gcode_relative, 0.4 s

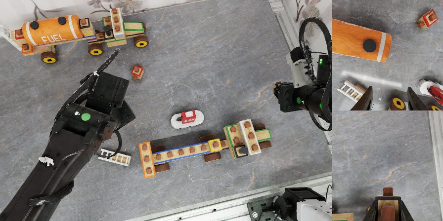R 309 -352 156, 50 -3 -87, -6 -100 0, 31. L 346 100 127, 30 -8 -95, 33 -93 18, 51. Camera 162 7 759, 26 -6 -96, -22 -98 0

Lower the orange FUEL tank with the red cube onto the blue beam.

T1 G91 G1 X0.0 Y0.0 Z0.0 A0.0 B0.0 C0.0 S0.0
T2 G91 G1 X37.1 Y-14.8 Z-2.3 A0.8 B-7.8 C-13.8 S51.5
